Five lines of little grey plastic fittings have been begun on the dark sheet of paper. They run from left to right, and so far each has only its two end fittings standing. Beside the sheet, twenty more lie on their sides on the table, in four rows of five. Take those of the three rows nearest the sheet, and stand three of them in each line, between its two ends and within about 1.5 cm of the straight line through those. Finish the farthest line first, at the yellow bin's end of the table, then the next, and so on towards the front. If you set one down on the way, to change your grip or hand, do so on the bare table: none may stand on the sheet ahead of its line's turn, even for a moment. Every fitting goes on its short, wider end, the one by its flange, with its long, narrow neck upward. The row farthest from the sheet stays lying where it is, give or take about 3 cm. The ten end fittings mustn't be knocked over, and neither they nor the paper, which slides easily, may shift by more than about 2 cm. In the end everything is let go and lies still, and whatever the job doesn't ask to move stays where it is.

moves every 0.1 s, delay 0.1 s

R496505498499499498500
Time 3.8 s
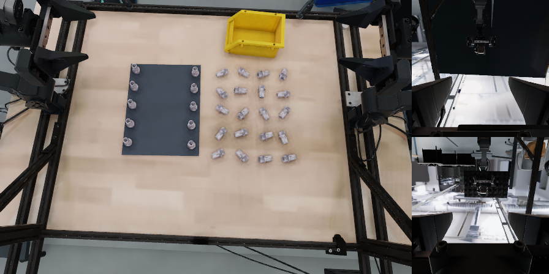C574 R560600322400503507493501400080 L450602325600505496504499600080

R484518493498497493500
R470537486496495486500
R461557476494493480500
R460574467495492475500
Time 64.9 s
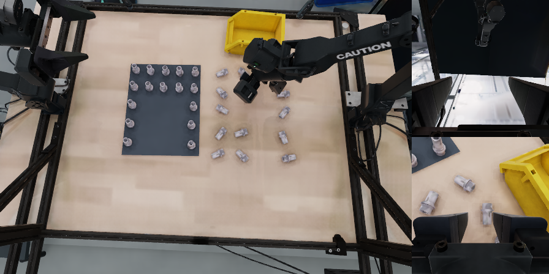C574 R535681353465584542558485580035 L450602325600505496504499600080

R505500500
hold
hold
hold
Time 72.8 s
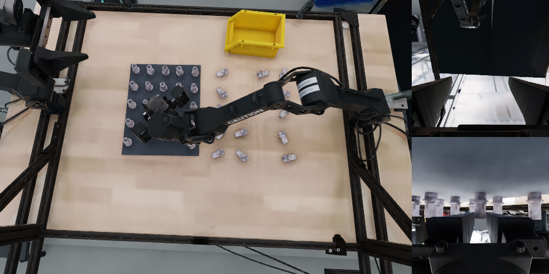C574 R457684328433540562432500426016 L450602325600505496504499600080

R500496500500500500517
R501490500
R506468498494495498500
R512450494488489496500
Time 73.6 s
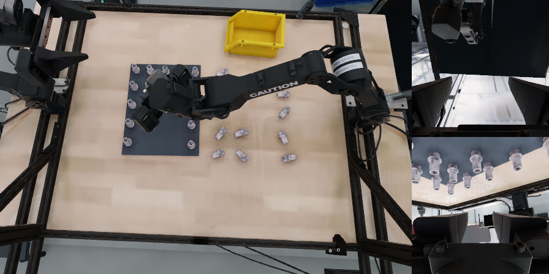C574 R462659325427556540445488417034 L450602325600505496504499600080

R516443492486486495500
R516443492486487496500
R510466495491492497500
R504488498497497499500
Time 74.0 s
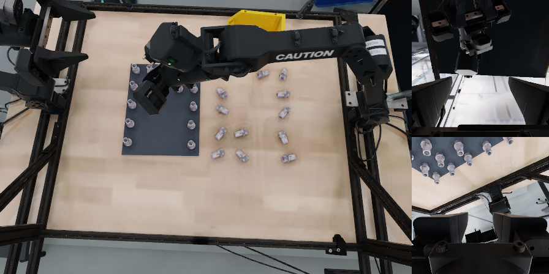C574 R467636322425565516459473413034 L450602325600505496504499600080

R500502500
R499503500
hold
hold
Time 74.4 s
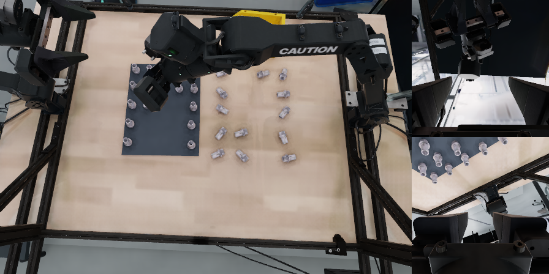C574 R468635321426565514459472413034 L450602325600505496504499600080

hold
R502508498499499497500
R509526493496497490500
R519549485492494481500
R532568477487492473500
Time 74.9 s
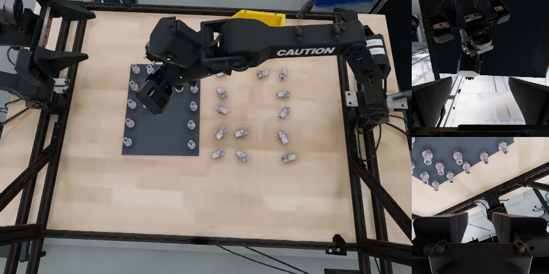C574 R470641320431572510459473413034 L450602325600505496504499600080

R546578471483492466500
R561576469479494461500
R571567468477497458500
R576552468476500457500
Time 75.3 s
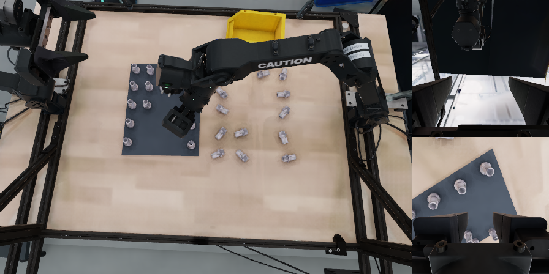C574 R491670308472594483453471417034 L450602325600505496504499600080

R574535469477503458500
R567520471479506461500
R553508477483507467500
R539502483487506475500
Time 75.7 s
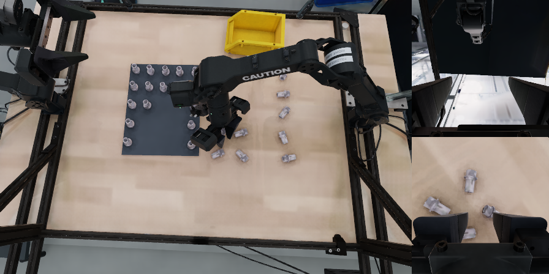C574 R518682295521586453433477429034 L450602325600505496504499600080

R522499490493504485500
R509499495497502493500
R501499499
hold
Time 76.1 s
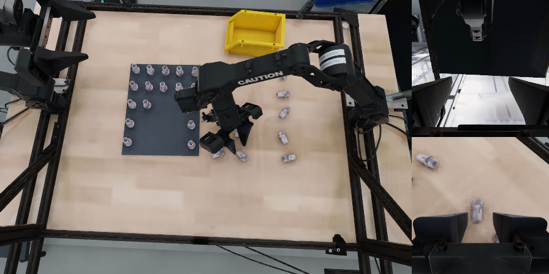C574 R526682292533576444426484435034 L450602325600505496504499600080

hold
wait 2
R500505499
R502511498
R502514498
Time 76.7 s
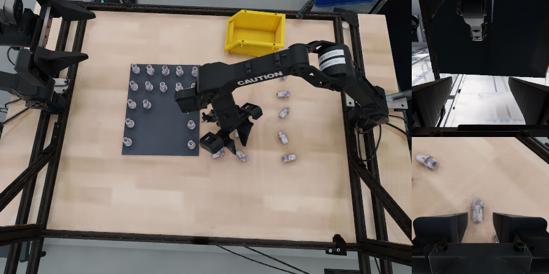C574 R526683291533576443426484435035 L450602325600505496504499600080

R502514498
R501513499
R501513499
R501509499500500500473
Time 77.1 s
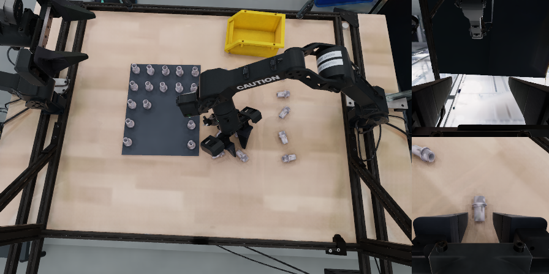C574 R526687291533576443426483435035 L450602325600505496504499600080

R500505500500500500473
R500495500500500500483
R500488500500500500493
R500472500499504508493
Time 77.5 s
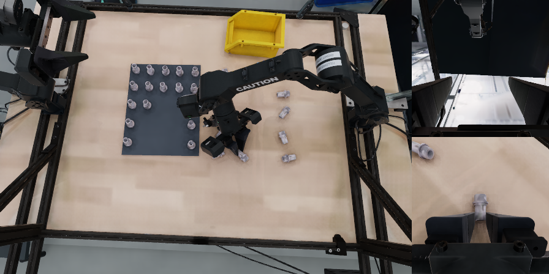C574 R527689291533576443426484435015 L450602325600505496504499600080

R500458500498508515493
R499452499498510519490
R498453500498510519490
R500453500498509518490
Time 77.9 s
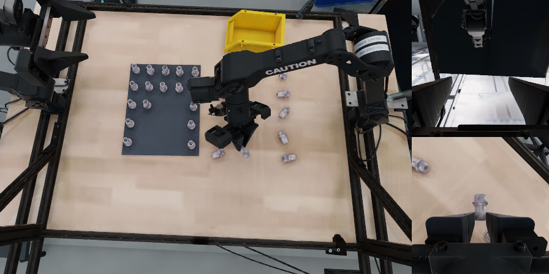C574 R526672291511579440424468443015 L450602325600505496504499600080

R499452500497509518490
R500471500498506511490
R500490500499502504490
hold
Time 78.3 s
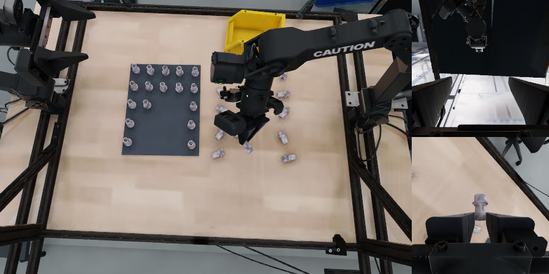C574 R526658290490578439426452452015 L450602325600505496504499600080

hold
hold
hold
R493503503502499503490
R474510511508496511490
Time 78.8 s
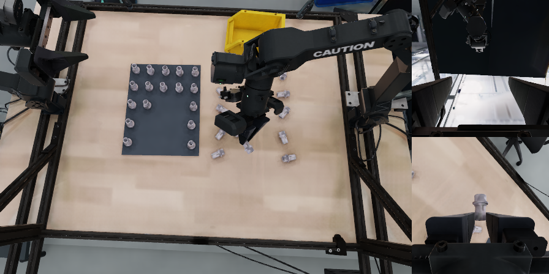C574 R526658291490578439427452451015 L450602325600505496504499600080

R449518523516493521490
R427523535523490529490
R415524544529489533490
R412521550532490533490
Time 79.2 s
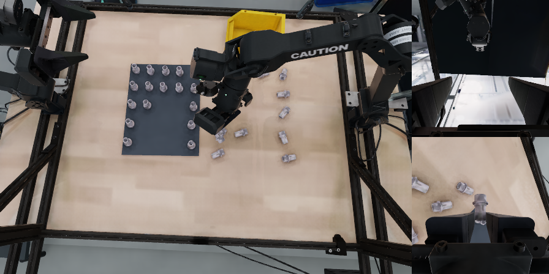C574 R504666302471585457449448432015 L450602325600505496504499600080

R416517553533492530490
R428512550531495525490
R446507541525497518490
R468503526516499511490
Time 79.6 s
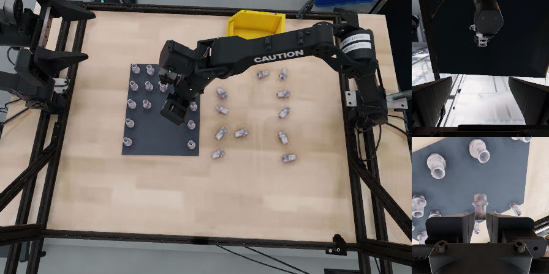C574 R474674322443582489474470408015 L450602325600505496504499600080

R487501510506499504490
R497499502
hold
hold
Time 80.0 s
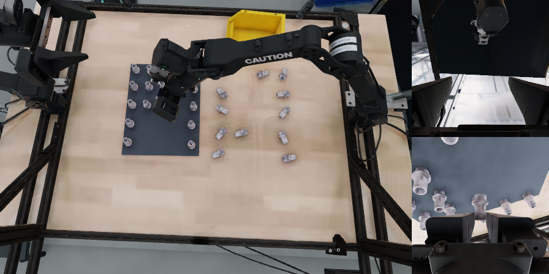C574 R469674327439579496477477405015 L450602325600505496504499600080

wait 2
R500506500506504505490
R499511501511508509490
R499515501514511511490
R499512502514511511490
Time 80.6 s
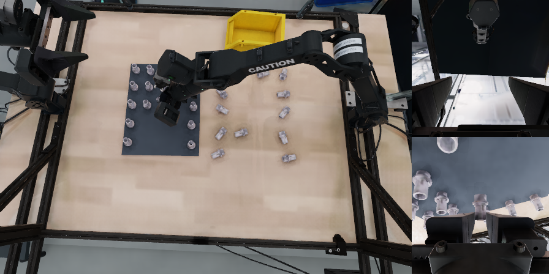C574 R469678327433574508473485405015 L450602325600505496504499600080

R499512501514510512490
R499512502514510512490
R500511501508506507490
R500509501503502502490
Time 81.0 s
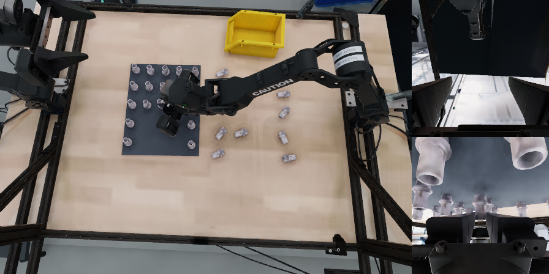C574 R469682327425560530462499407015 L450602325600505496504499600080

R500506501500500500521
R500504500500500500521
R500495500500500500517
R500488500
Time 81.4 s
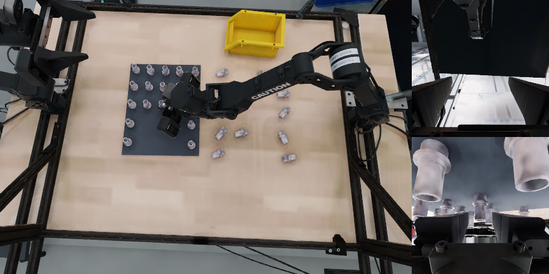C574 R469684328425559531462500408033 L450602325600505496504499600080

R518474499500500503500
R535463498500500507500
R526476499500500505500
R509492500
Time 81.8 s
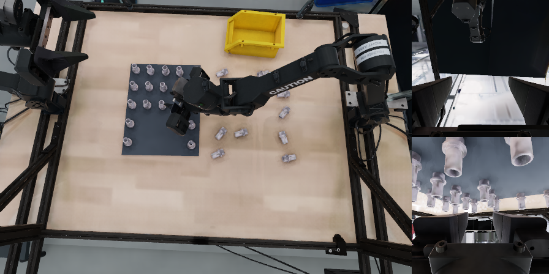C574 R476674327422555531462498408034 L450602325600505496504499600080

hold
hold
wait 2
R503500500
R511502498499501500500
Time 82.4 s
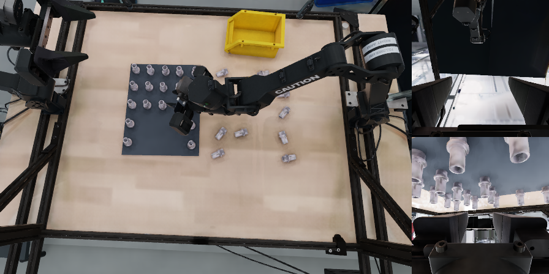C574 R477673327422554531462498408034 L450602325600505496504499600080

R521505497497502500500
R532508495496502500500
R540510495495502500500
R546511496494502500500
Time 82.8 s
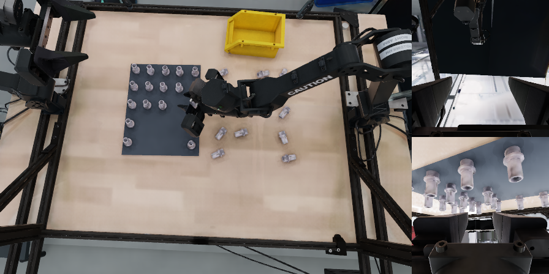C574 R487675325423556531460494409034 L450602325600505496504499600080

R550512497494503500500
R550513498494503501500
R548513499495503501500
R542512499495502500500
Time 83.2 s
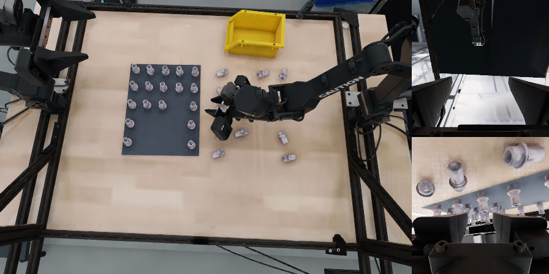C574 R507679323423557529456487411034 L450602325600505496504499600080

R532509500496502500500
R520506500
R508501500
hold
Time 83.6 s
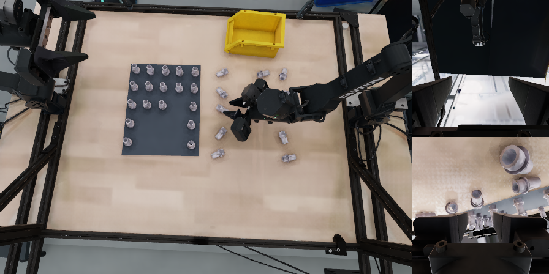C574 R518682323424558529454483413034 L450602325600505496504499600080

hold
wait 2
R498505501
R497510501
R498514501
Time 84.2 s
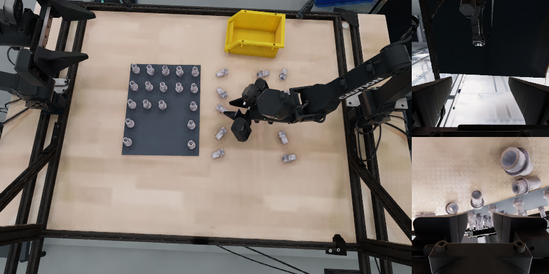C574 R518683323424558529454483413034 L450602325600505496504499600080

R498514501
R499509501
R500508501
R499509500
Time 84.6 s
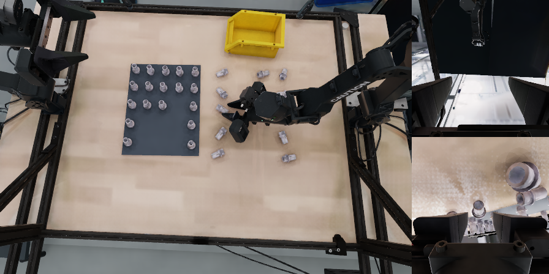C574 R517687324424558529454483413034 L450602325600505496504499600080

R500510500
R500505500500499500473
R500503500500499500473
R500496500500500500483
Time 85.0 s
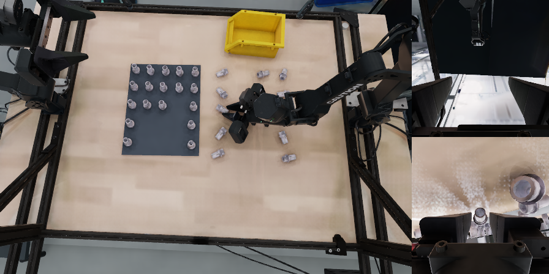C574 R517690324423558529454483413020 L450602325600505496504499600080

R500489500500500500493
R500481500500500500493
R501476500500500500493
R501485500
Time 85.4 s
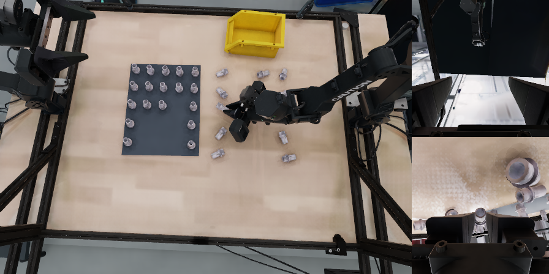C574 R517685324423558528455483413015 L450602325600505496504499600080

R500496501
R500500500
hold
hold
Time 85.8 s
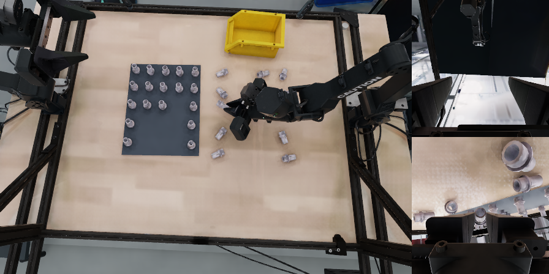C574 R517682324423558529454483413015 L450602325600505496504499600080

R497498500494505500490
R493495501487510500490
R489492501484512500490
R487490502484512499490
R485490501484512499490
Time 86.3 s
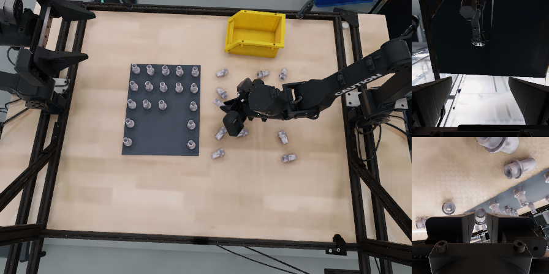C574 R514680324427562529443469423015 L450602325600505496504499600080

R484489501484512500490
R484489500484511500490
R484489501484511499490
R484490501484512499490
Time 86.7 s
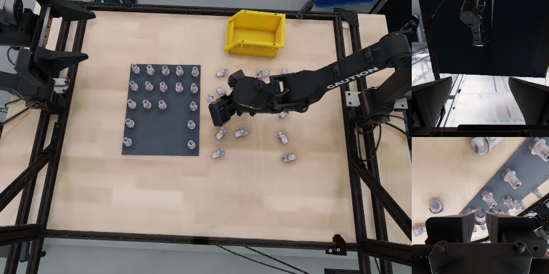C574 R507676325432568527432455442015 L450602325600505496504499600080

R484489502484512500490
R484489501484512500490
R484489501484512499490
R487491500484511499490
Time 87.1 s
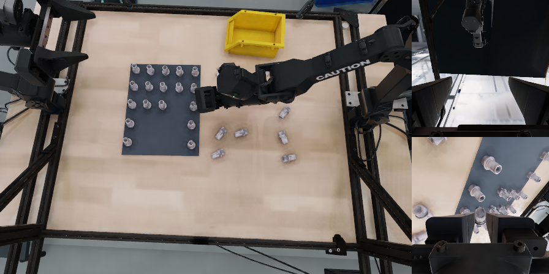C574 R501671326436573523424444466015 L450602325600505496504499600080

R489492500484512500490
R490497500484512500490
R490501500484512500490
R491503500484511499490
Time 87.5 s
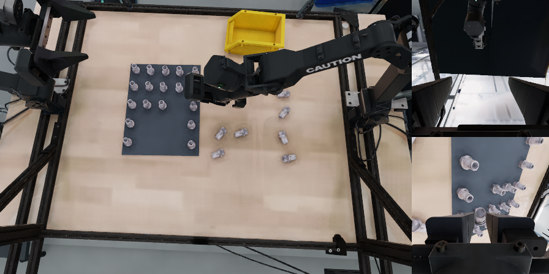C574 R496669326439577518421439493015 L450602325600505496504499600080

R492503500484511499490
R491502499483512500490
R491503499483512500490
R491503500484511499490
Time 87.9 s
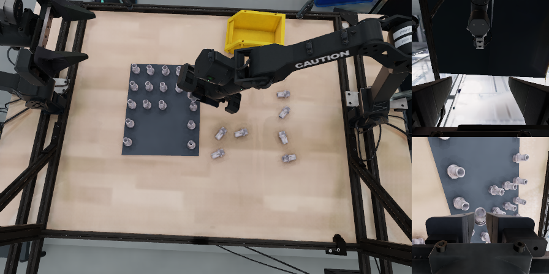C574 R493671326441580511422441520015 L450602325600505496504499600080

R491503500484511499490
R491502500484512500490
R492503500484512500490
R492503500484512499490
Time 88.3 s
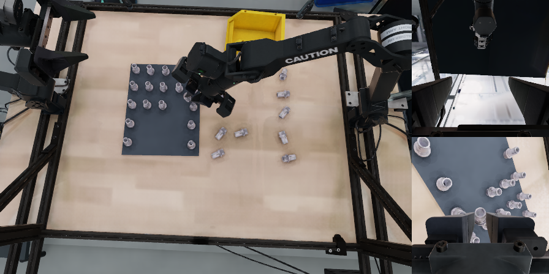C574 R489672327443582504427446542015 L450602325600505496504499600080

R491504500484512499490
R491503500484512500490
R492504501484512500490
R492505500484511500490
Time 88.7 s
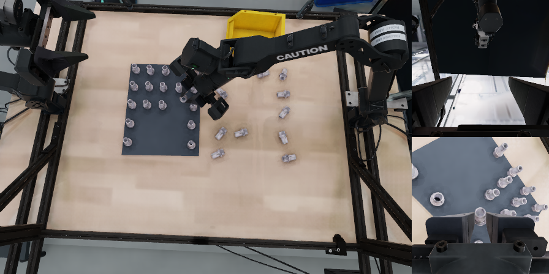C574 R486673327442582496438460567015 L450602325600505496504499600080

R492504500484511500490
R492506499484512499490
R492506500484512499490
R493507500484512500490
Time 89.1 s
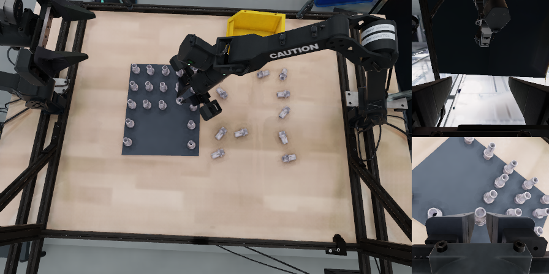C574 R483676327441580488451476584015 L450602325600505496504499600080

R495507500484511500490
R496509500484511499490
R497509500483512499490
R498511499490508500490
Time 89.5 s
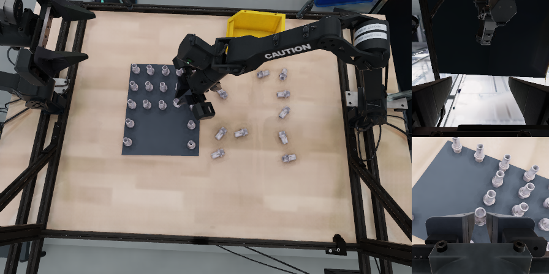C574 R481679327438576482466495594015 L450602325600505496504499600080

R500513499497502500490
R500512499
R500510500
R500507500500500500521
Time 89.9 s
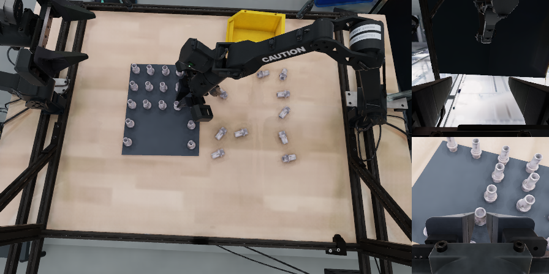C574 R480683327437575480470500595015 L450602325600505496504499600080

R501504500500500500521
R500495500500500500517
R501489500
R500480500
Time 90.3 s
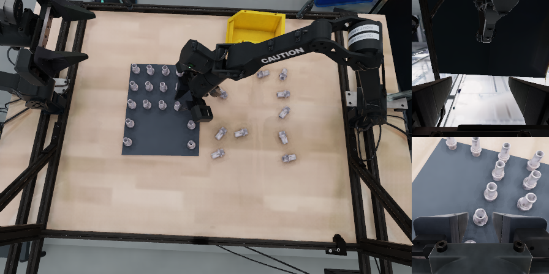C574 R481683327437575480470500595034 L450602325600505496504499600080

R500476500
R517469499501501505500
R533464499502503510500
R540461499503503512500
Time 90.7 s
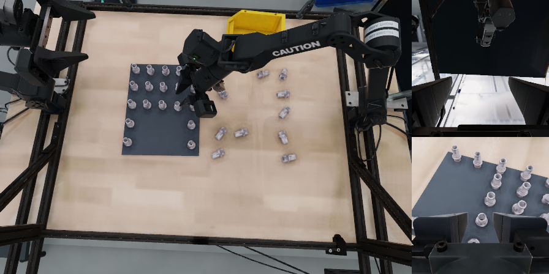C574 R485672327434572481471498596035 L450602325600505496504499600080

R541462499503503512500
R541461499503503512500
R541462499503503512500
R541461499503503512500
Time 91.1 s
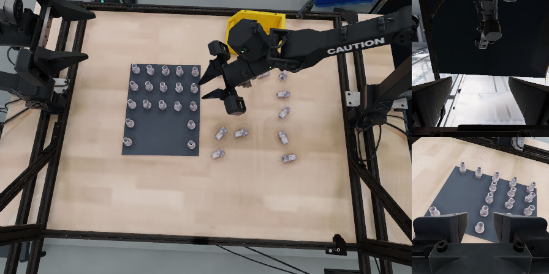C574 R501656326422561487476489596035 L450602325600505496504499600080

R541462498503503512500
R541462499503503512500
R541462499503503513500
R542462499503503512500
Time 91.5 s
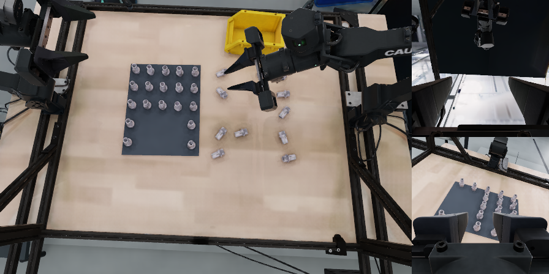C574 R516640325412547494482480596035 L450602325600505496504499600080

R542462499503503512500
R541461499503504512500
R541461498503503512500
R542462499504503512500
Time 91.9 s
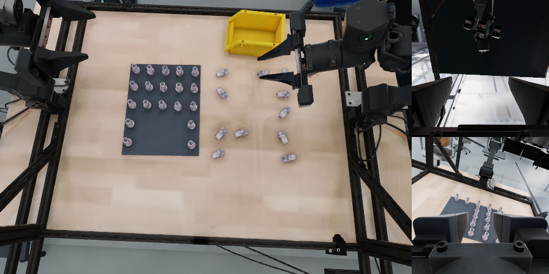C574 R532624324405531500491473596035 L450602325600505496504499600080

R542462499504503512500
R542461499503503512500
R542461499503503512500
R525477499502502508500
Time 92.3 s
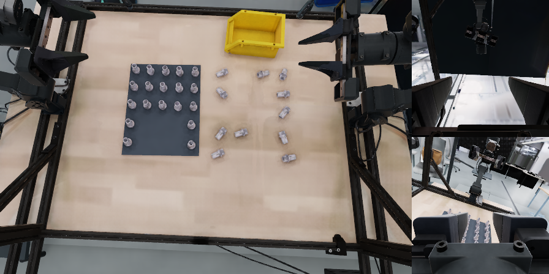C574 R549608323401514505500467594035 L450602325600505496504499600080

R508492500501501503500
hold
hold
hold
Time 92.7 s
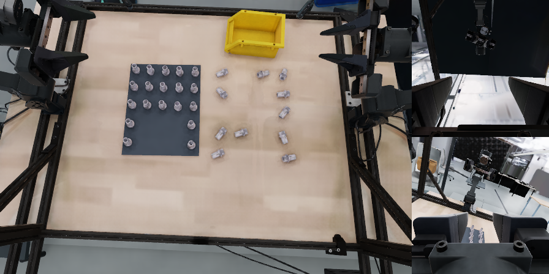C574 R554603323401508507504466594035 L451602325600505496504499600080

hold
L501500500
L505501500499500502500
L510503500497499505500
L516504499496498507500
L521506498495498508500
L525508498494497510500
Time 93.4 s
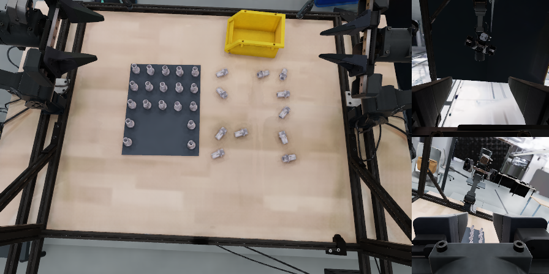C574 R554603323401508507504466594035 L455603324599512497502503600080

L529512497494497512500
L533514494494496513500
L537518492494495514500
L539522490495494515500
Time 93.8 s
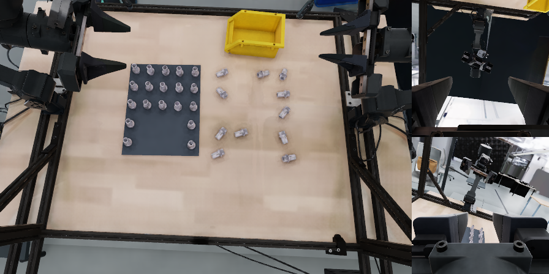C574 R554603323401508507503466594035 L468609322596530500497510599080

L541527488495493515500
L541531485497493515500
L540536482498493515500
L539540480499492515500
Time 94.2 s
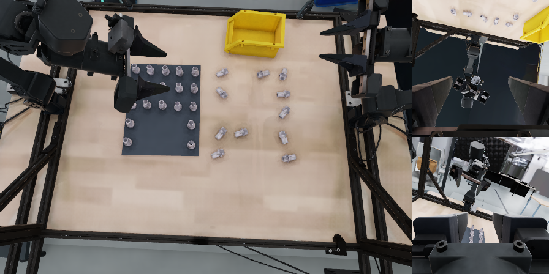C574 R554603323401508507503466594035 L484622316586551507484513598080

L537544478500492514500
L534547476502492513500
L530549475503492512500
L527550475504492511500
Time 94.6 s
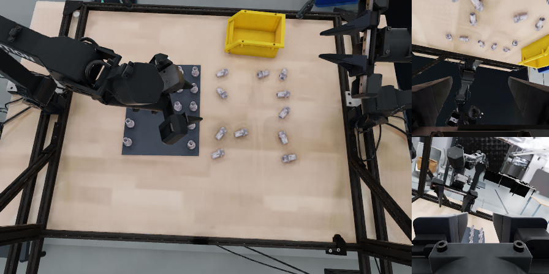C574 R554603323401508507503466594035 L498641307573566517472506596080

L522552476505493510500
L518551477506494508500
L514549478506495507500
L510545480506495506500
